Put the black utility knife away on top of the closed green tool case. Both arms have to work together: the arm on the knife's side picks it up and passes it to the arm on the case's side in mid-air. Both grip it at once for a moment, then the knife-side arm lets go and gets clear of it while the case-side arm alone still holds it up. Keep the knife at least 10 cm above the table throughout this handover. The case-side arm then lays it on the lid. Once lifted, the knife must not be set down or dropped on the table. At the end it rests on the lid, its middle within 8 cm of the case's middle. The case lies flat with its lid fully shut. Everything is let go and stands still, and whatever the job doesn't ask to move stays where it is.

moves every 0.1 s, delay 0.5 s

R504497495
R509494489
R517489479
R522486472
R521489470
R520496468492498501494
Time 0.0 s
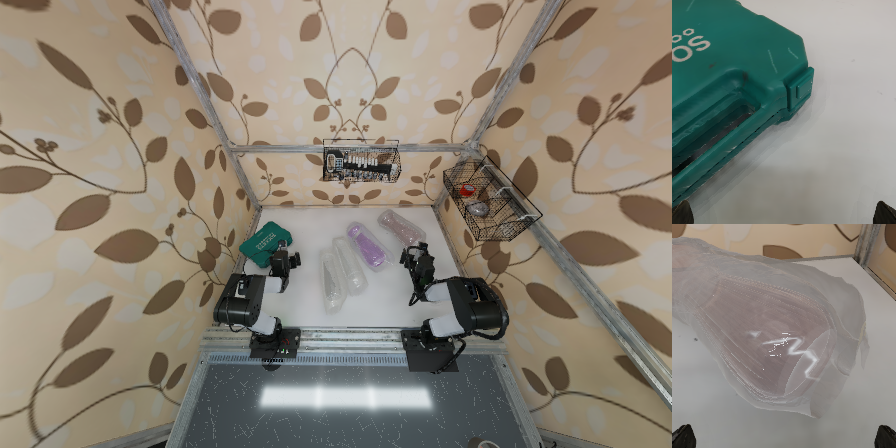C551 R593709366520533592598499479095 L431718369485552584599503516095

R518505467486497503494
R515510468483497504500
R514515468477497506494
R514517468473498509494
R516517465470499510491
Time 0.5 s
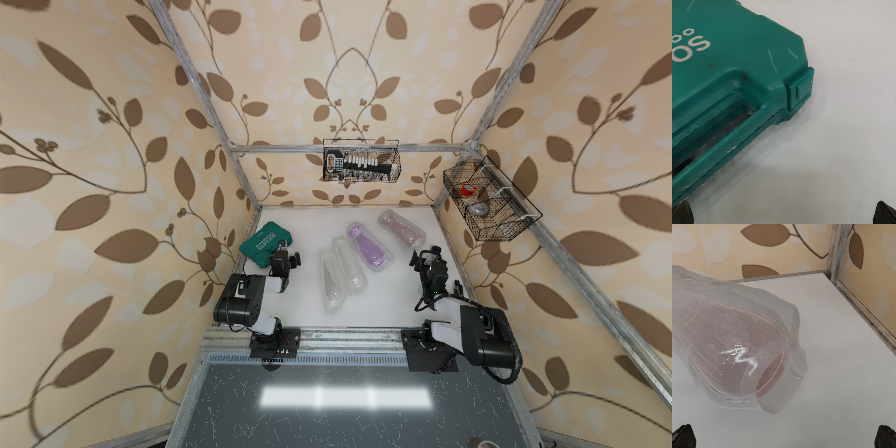C551 R602701358524528593597501474095 L431718369485552584599503516095

R515519462470499511494
R513523460469499512491
R512524459470498513494
R511524461471498513492
R510525461472498513494
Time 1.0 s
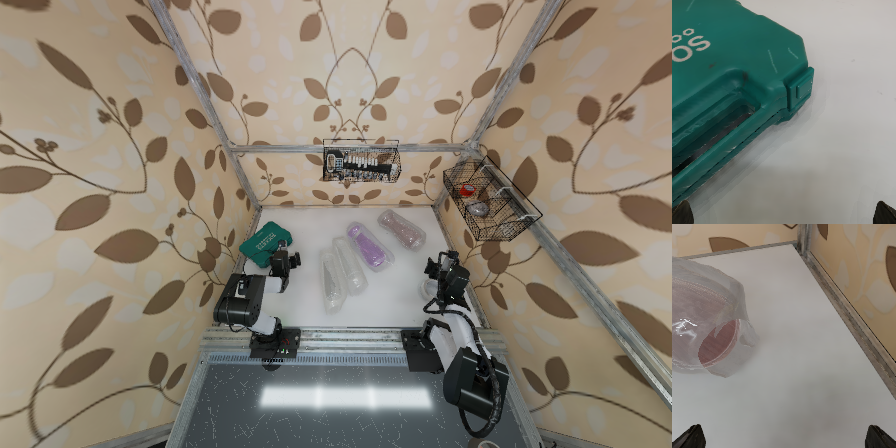C551 R613699346528541587595500470085 L431718369485552584599503516095

R509524463473498512495
R510520465476499510500
R505512475483498507500
R505511478486498505500
R506510480487498504500
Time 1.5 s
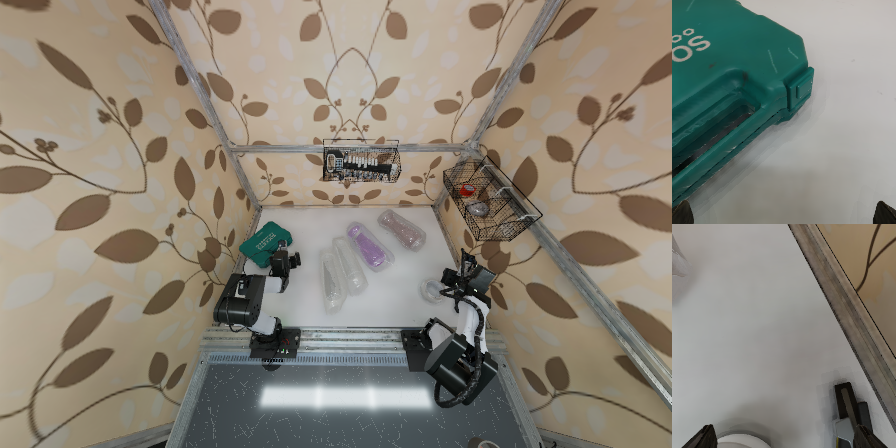C551 R626704331526573563592501461071 L431718369485552584599503516095

R508509481488499504500
R508507484490500503500
R506504487491499503500
R503501491494499502500
R503500492496499502500
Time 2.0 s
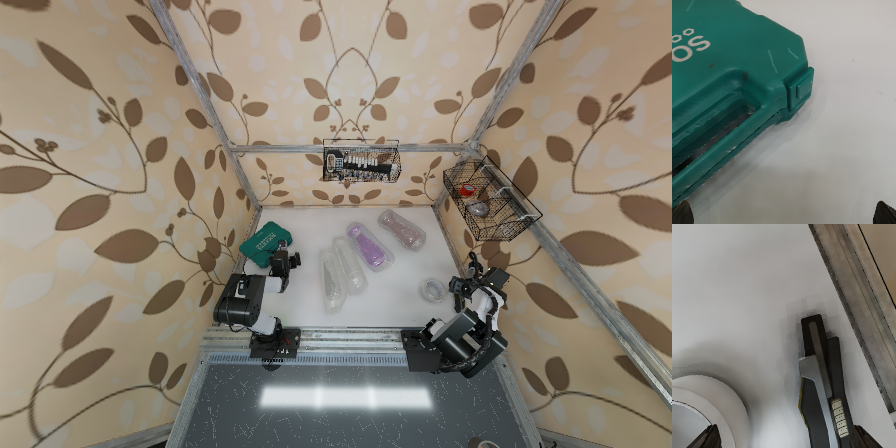C551 R630711321518588543591502459068 L431718369485552584599503516095

R502501492497499501500
R503502492497499502500
R502503492497499502500
R503503492497499502500
R502501494
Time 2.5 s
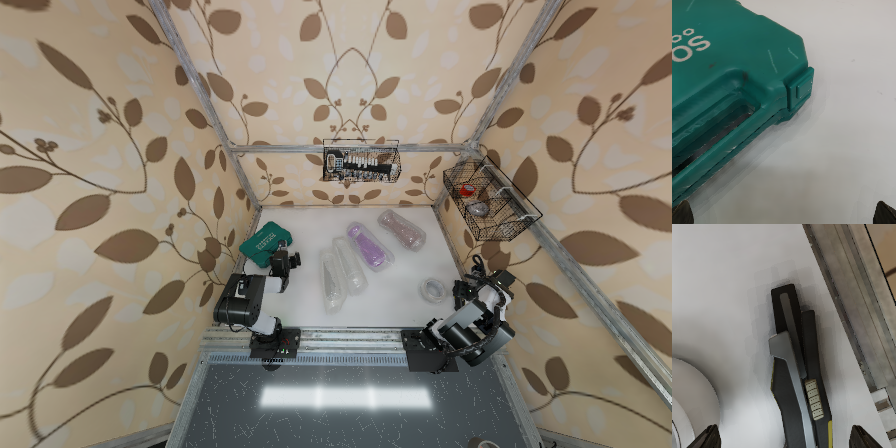C551 R634715315515593533591500458068 L431718369485552584599503516095

R500500497
R499499499
R499498499
R499498499
R499498499
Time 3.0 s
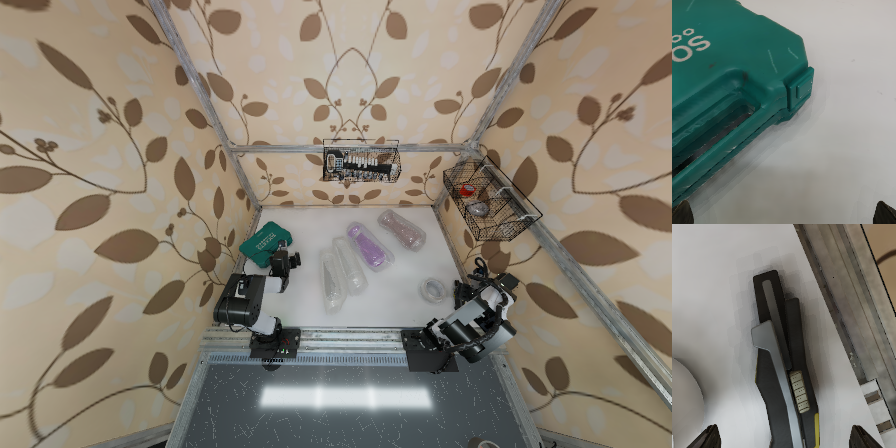C551 R636716312515594531590500457068 L431718369485552584599503516095

R499498499
R499498499
R498499499
R498499499
R498500499
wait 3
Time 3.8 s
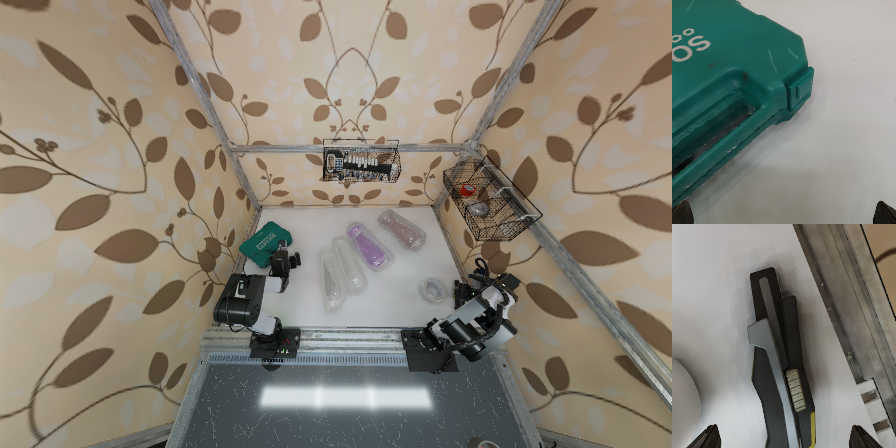C551 R636716312514594530591500458068 L431718369485552584599503516095

R500507498500499500500
R501514497500497500500
R501522496500496500500
R499527497501496501500
R497526499501496501500
R498520502503496500500
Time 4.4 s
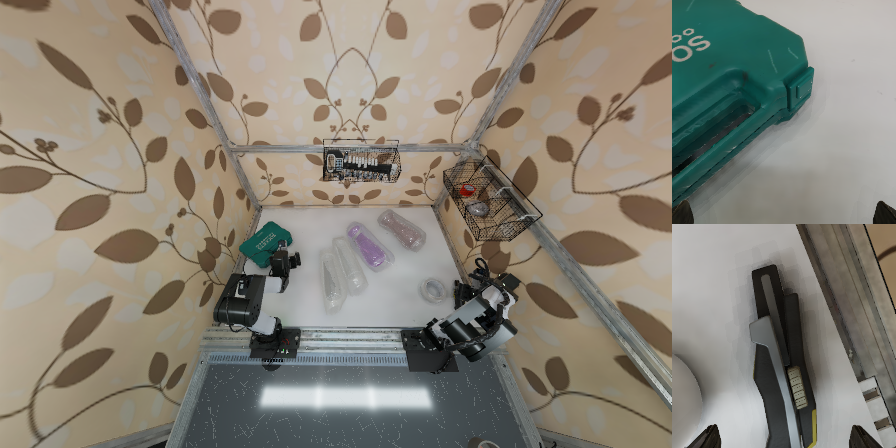C551 R636716312513595530591500459068 L431718369485552584599503516095

R499516503503496499500
R499513503503497499500
R497513502503498500500
R496513502503499500500
R494513501503499501500
